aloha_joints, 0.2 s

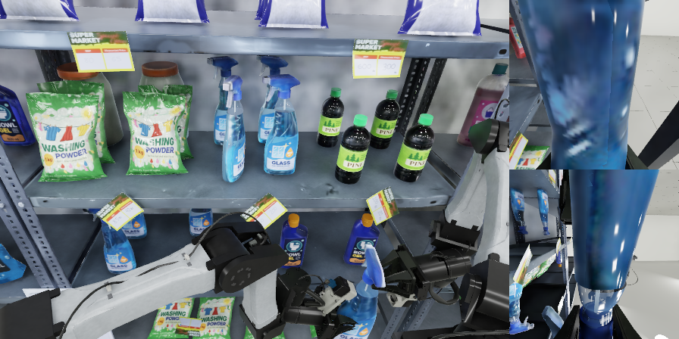R joints -31 150 55 -61 -57 20, 190 -258 326, 1 98 -22, -100 0 -2, 29. L joints -63 183 97 72 29 6, 187 -236 196, -5 -97 -23, -100 4 3, 43. Camera -200 58 873, 83 -10 -55, -10 -99 3
[-1.101, 3.197, 1.685, 1.249, 0.504, 0.100, 0.47, -0.533, 2.616, 0.958, -1.062, -1.001, 0.345, 0.32]

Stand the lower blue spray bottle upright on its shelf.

[-1.106, 3.189, 1.679, 1.255, 0.446, 0.091, 0.01, -0.536, 2.608, 0.955, -1.065, -1.023, 0.348, 0.00]
